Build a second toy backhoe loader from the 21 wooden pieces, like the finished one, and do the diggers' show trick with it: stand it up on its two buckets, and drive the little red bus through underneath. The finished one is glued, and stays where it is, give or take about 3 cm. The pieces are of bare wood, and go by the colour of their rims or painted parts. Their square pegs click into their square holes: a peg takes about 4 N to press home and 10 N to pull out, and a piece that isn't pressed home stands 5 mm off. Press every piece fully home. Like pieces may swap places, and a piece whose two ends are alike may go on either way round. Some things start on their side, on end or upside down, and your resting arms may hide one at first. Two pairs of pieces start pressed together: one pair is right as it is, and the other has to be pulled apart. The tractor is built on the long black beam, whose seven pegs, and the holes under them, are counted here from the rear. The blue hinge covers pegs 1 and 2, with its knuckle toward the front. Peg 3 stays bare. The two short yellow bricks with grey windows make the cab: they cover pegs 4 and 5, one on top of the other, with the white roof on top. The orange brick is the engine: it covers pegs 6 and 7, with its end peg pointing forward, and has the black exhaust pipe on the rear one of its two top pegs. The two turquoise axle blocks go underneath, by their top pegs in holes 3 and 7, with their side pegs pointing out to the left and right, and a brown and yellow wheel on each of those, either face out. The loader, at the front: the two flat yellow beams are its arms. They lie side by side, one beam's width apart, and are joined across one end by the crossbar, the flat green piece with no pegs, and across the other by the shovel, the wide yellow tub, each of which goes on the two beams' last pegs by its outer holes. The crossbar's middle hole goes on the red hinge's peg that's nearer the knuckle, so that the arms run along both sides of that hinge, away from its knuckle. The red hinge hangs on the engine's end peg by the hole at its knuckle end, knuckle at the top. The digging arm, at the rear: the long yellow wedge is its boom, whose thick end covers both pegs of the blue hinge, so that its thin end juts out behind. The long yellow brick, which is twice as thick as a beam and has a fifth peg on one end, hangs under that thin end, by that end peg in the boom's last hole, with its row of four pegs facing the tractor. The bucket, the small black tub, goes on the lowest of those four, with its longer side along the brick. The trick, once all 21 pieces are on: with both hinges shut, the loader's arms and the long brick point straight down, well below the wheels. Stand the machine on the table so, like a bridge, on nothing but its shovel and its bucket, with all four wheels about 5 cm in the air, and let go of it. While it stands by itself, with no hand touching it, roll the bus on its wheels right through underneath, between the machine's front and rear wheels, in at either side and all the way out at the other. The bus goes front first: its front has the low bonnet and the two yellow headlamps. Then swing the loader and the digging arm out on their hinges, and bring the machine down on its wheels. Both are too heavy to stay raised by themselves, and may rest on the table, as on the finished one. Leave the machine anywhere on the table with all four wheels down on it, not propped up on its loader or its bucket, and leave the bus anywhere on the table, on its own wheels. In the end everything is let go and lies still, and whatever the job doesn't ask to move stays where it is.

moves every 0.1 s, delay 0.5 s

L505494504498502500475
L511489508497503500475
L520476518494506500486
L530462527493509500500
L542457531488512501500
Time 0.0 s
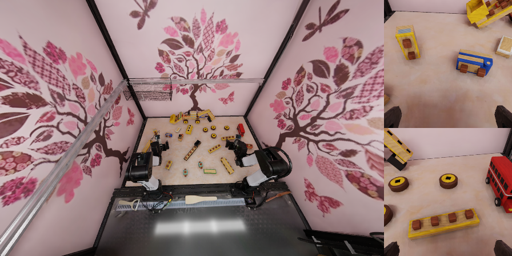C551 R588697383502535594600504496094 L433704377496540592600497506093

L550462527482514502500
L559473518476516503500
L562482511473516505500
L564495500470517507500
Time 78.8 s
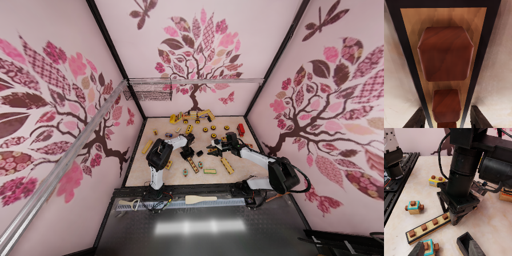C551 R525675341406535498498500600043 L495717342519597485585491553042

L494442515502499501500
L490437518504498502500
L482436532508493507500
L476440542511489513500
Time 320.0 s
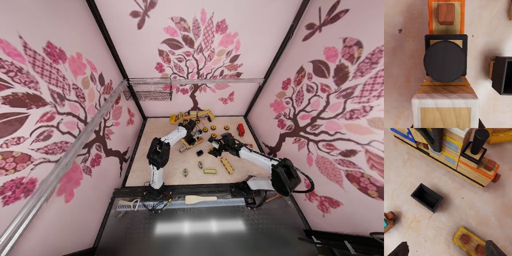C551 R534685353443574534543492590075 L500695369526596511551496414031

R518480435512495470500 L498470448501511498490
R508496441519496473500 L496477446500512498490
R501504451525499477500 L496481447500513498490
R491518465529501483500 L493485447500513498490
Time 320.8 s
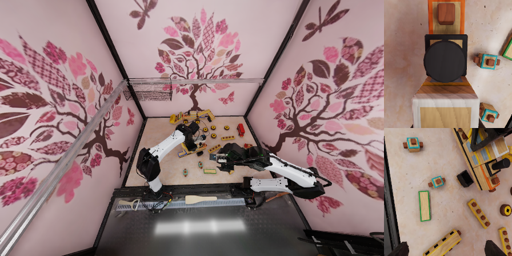C551 R535660313463586536507464593075 L501680345527596506534497406031

R456539492523498508500 L492506461501512495490
R465533496517499509500 L497508471501509495490
R475528498513500509500 L502508480501507494490
R487519501509501508500 L506504489501504494490
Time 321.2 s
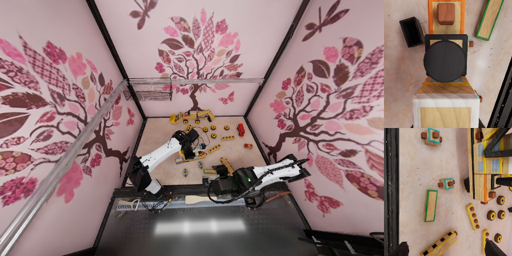C551 R525674297470577556488438578075 L498680328526596502520496402031

R493514502507501506500 L508501493502503494490
R498507504506502503500 L508497495502503494490
R501503506506502502500 L507495495502502494490
R504501507506502501500 L506495496501501494490
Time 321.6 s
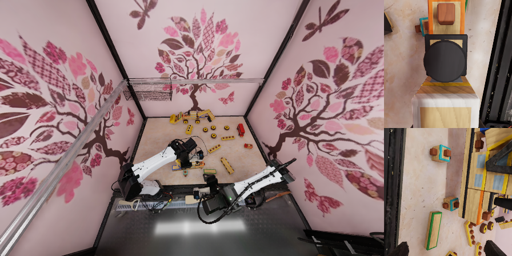C551 R515688292465567566487427567075 L493686317525597498511496401031

R505500508506502500500 L505495496501501495490
R507501508506502499500 L506496496500501495490
R507501508506502499500 L506496496500501495490
R507501508506502499500 L506495496500501495490
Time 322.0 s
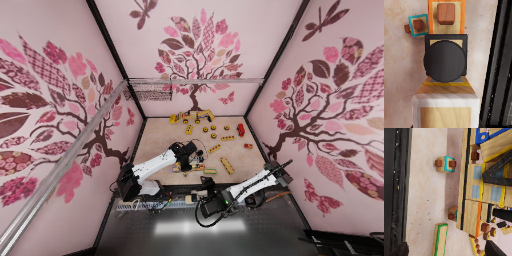C551 R512691290461564566490426566075 L494690316526597498509496400031

R507501508506502499500 L505493495500501495490
R507501508506502499500 L505491495500501495490
R507501508506502499500 L505491495500501495490
R507501507505502499500 L505490495500501495490
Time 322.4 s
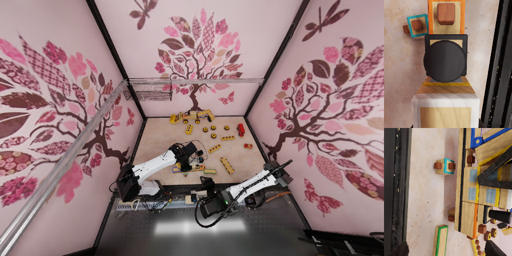C551 R511691290461564566491426566075 L494691316526596499508497400031

R505500505504501499500 L505490495500501496490
R503500503 L505490495500501496490
R503500502 L505490495500501496490
R503501502 L504490496500500496490
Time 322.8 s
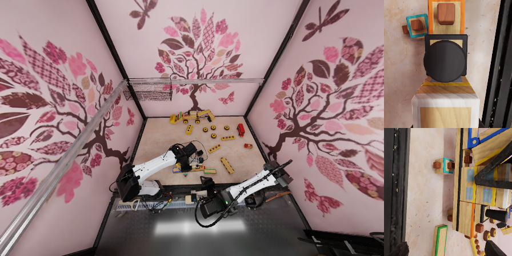C551 R512691291461562568491424565075 L494692316527596499508497400031

R502501501 L504490496500500496490
R502501501 L504490496500500496490
R502501501 L504490496500500496490
R502501501 L504490496500500496490
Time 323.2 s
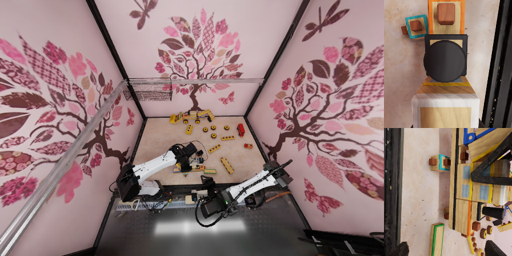C551 R512691292461561570492423563075 L495692316527596499508497400031

R502501501 L504491497500500496490
R502501501 L503493498500500497490
R502501501 L502495499
R502501501 L502496499
R502501501 L502496499
R502501501 L502496499
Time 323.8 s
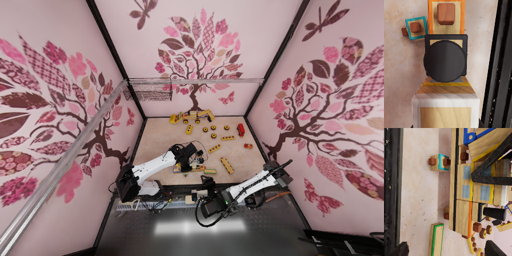C551 R512691292462560570492423563075 L495691315528596499508497400031

L502497500
L502497500
L502497500
L502497500
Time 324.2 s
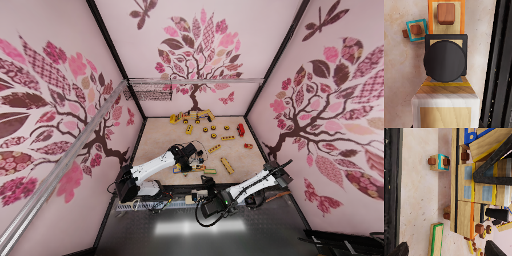C551 R512691292462560570492422562075 L495690315529596499508497400031

L502497500
L501497500
L501497500
L501497501
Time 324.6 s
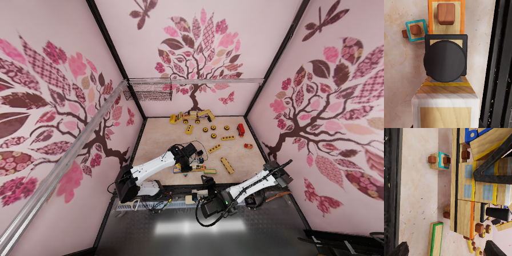C551 R513691293462560570491422562075 L495690315529596499508497400031

L501497501
L501497501
L501500502
L501502504
L501505504
L501507504
L501508504
L501510503
L499512502
L498514501
L498513501
L498511501
L498510502
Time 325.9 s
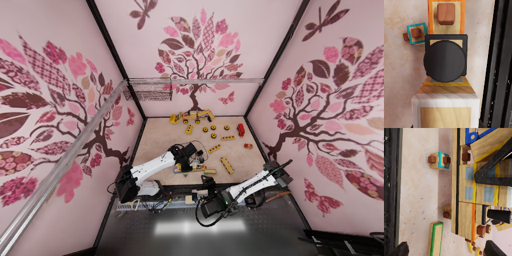C551 R513691293462560570491422562075 L496690315531595500508497400031

L498510501
L498510501
L498510501
L497510501
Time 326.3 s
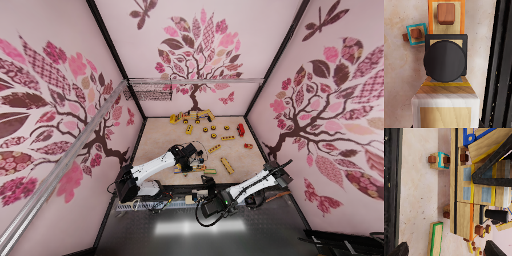C551 R513691293462560570491422562075 L496691315531595500508497400031

L497510501
L497510501
L498510501
L498510500
L498508500
L498507501
L498507501
L499507500
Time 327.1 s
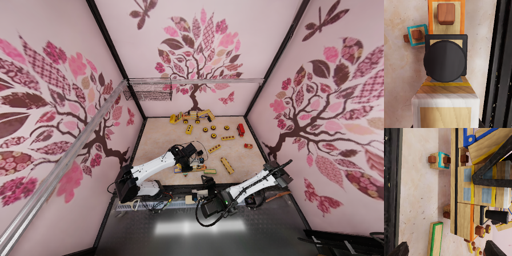C551 R513691293462560570491422562075 L496691316531595500508497400031

L499507500
L498507500
L498507501
L498507501
L498507500
L498507500
L498507500
L498507501
L498507500
L498507500
L498507500
L498507500
L498507501
L499506500
L499504501
L500502501
L500502501
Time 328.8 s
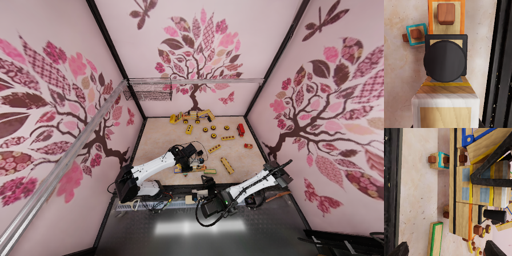C551 R513691293462560570491422562075 L496692315531595500508497400031

L499502501
L499503501
L499503501
L499503501
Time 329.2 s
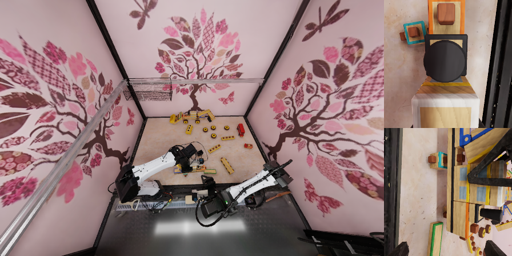C551 R513691293462560570491422562075 L496693315531595499507497400031

L499503501
L499502501
L499502500
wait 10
L500501501500499500490
L500502501
L500504501
L500504500
L500505500
L501504501
L500505501
L501504501
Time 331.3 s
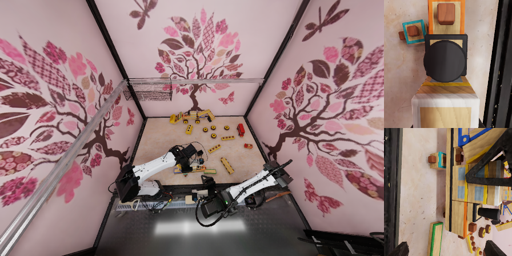C551 R513691293462560570491422562075 L496694315530595499507497400031

L500504500
L500503500
L500503500
L500502500
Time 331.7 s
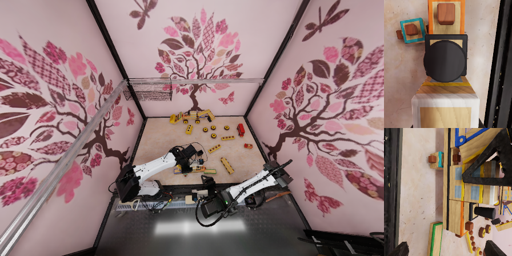C551 R513691293462560570491422562075 L496696315530595499507497400031

hold
hold
hold
hold
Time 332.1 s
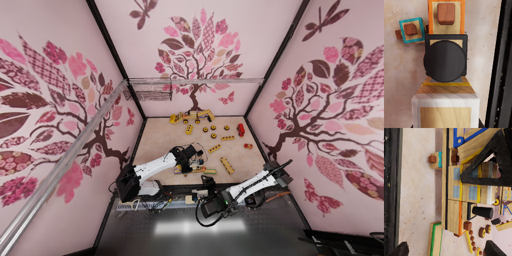C551 R513691293462560570491422562075 L496696315530595499507497400031

L498507499499499501490
L495512498498499503490
L493515496497499505490
L490516495496499506490
L488519493495499507490
L486521492495499508490
L486521492495499508490
L486521492495499508490
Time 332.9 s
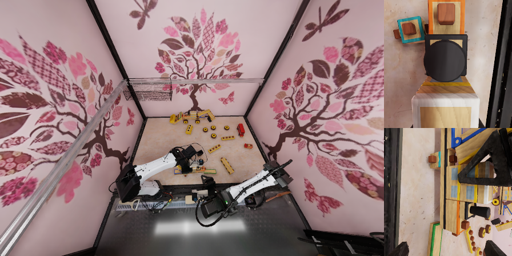C551 R513691293462560570491422562075 L496697315530595499507497400031

L494510497497499504490
L501500501500500500490
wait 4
R504500508497502501500 L500490501
R507500516495504502500 L500479501
R516499529490506504500 L500464501
R522496538486508507500 L500450501
R527495542483507512500 L499452508500494499490
R528496541482505515500 L495460513499489500490
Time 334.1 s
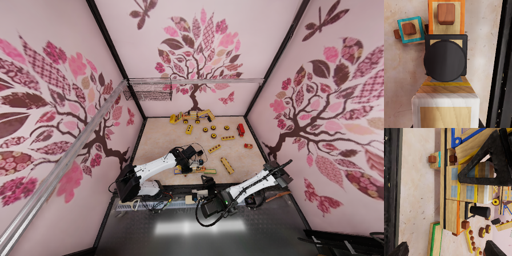C551 R513691293462560570491422562075 L496697315531595499507497400031

R520506529486501513500 L492482514498487502490
R509513517489498511500 L493498514498487502490
R497518504493494507500 L494508510499490502490
R492517499495494505500 L496511509500492501490
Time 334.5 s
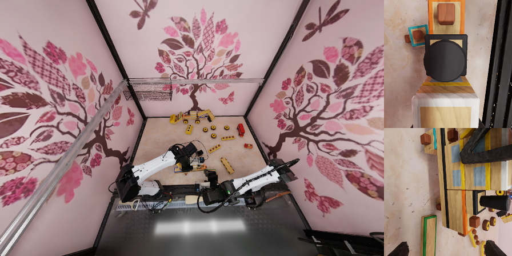C551 R521690306467564569503428569075 L497687317532595501508498400031

R489506497496495506500 L497510507501495501490
R488498497497497507500 L498506507502496500490
R489496498497498506500 L499502508502497500490
R492497498497498505500 L499502507502498500490
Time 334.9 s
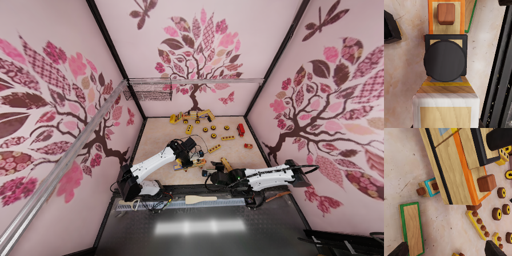C551 R530694316466569564512436575075 L496684321531595502520496402031

R493498498497498504500 L499502506
R494498498497498504500 L498504505
R494498498498499504500 L498501504
R494498498498499504500 L499499503
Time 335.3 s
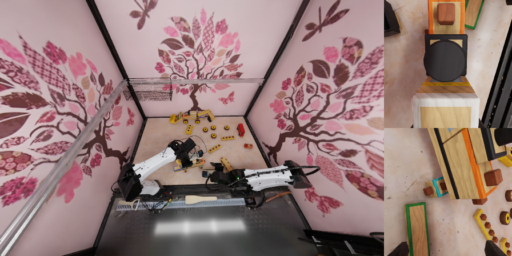C551 R529697316463569563511437577075 L495688322531595502523495403031

R495498499498499504500 L500497503
R495498498498499504500 L499497503
R495498498498499504500 L499497502
R495498498498499504500 L499497502
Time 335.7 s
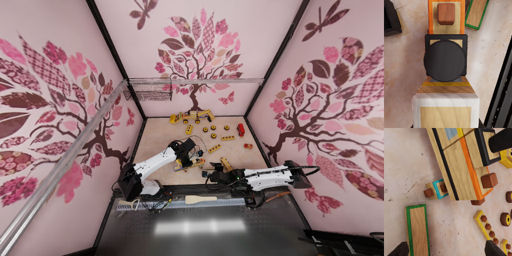C551 R528696316463569562512437577075 L495690323531595502524495403031

R495498498498499504500 L499497502
R495498498498499504500 L499497502
R495498498498499504500 L499497502
R495497498498499504500 L499497502
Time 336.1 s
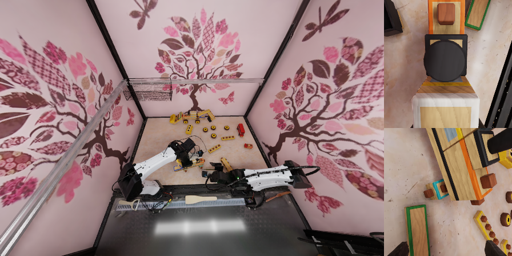C551 R528696316462569562512437577075 L495690323531595503524495403031

R495498498498499503500 L499497502
R496498499498499503500 L499497501
R497498499 L500497501
R498498499 L500497501
R498498500 L500497501
R498498500 L500497501
R498498500 L500497501
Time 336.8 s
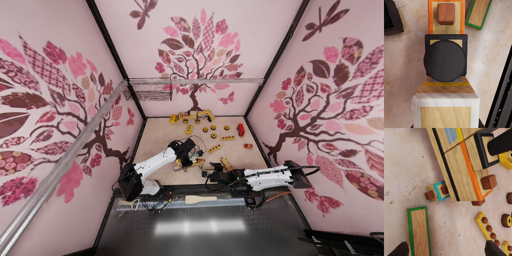C551 R527696316461569561512438577075 L495690323530595503524496403031

R499498500 L500497501
R499498500 L500497501
R499498500 L500497500
L500497500
L500497500
L500500501
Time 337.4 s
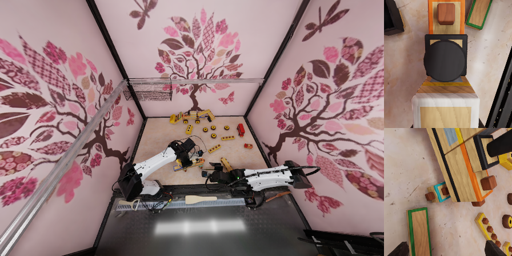C551 R527696316461569561513438578075 L495690323530595503524496403031

L500503502501501499490
L500506502
L501508501
L501510500
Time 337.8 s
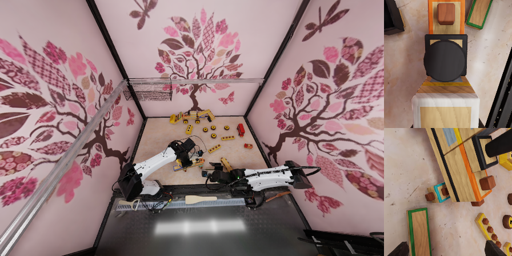C551 R527696316460569561513439578075 L495690323530595503524496403031

L500511499
L500511499
L500511499
L500509499
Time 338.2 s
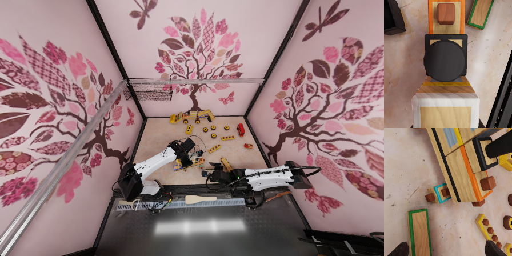C551 R527696316459569560513439578075 L495690324530595504524496403031

L500507499
L500506499
L500506499
L500506499
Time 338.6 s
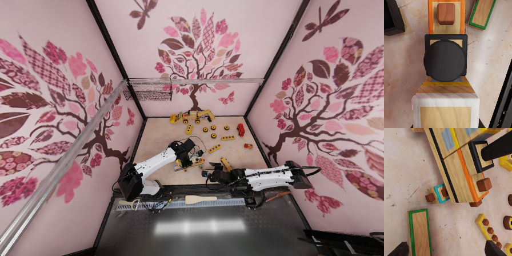C551 R527696316459569560513439578075 L495692324531595504524497403031

L500505499
L500503499
L500503499
L500503499
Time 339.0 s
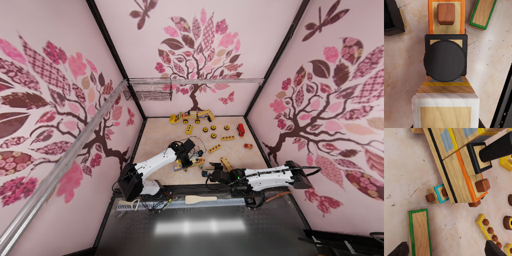C551 R527696316459569560513439578075 L495692324531595504524497403031

L500503499
L500502499
L500502499
L500502499
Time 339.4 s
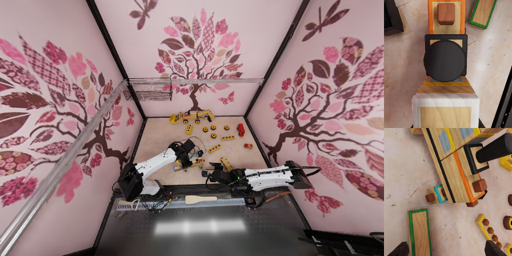C551 R527696316459569560513439578075 L495693324531595504524497403031

L500502499
L500502499
L500502499
hold
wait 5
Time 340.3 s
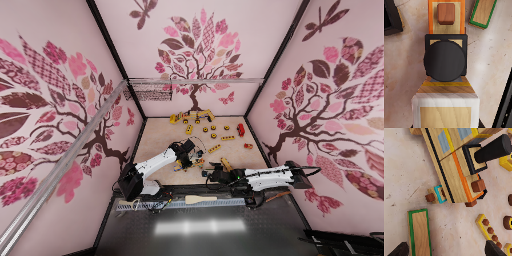C551 R527696316459569560513439578075 L495694324531595504524497403031

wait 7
L501500498
L501500497
L501500497
hold
hold
hold
hold
hold
hold
L502499499
L501501499
L501502499
L501503500
L501503500
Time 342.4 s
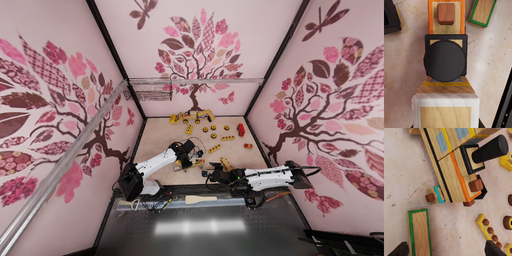C551 R527696316459569560513439578075 L494694324530595504524496403031

L501504501
L501504500
L501505500
L501505500
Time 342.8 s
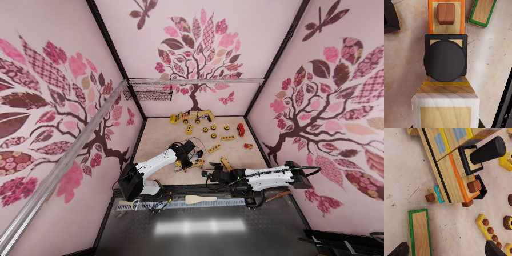C551 R527696316459569560513439578075 L495695323530595504524496403031

L501503501
L500502500
L499502500
L499502500
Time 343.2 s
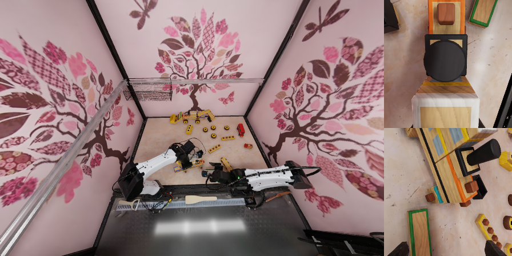C551 R527696316459569560513439578075 L495696323531595504524496403031

L499502500
L499502500
L499502500
L500502500
